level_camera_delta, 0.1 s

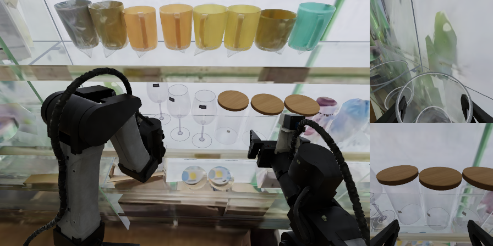R 223 381 347, 3 13 99, 100 1 -3, 92. L -210 456 478, -66 4 75, 75 6 65, 74. Camera 513, -1 69 72, 100 1 0

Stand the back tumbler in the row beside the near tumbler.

R500500500500500500501 L501487495507499497489
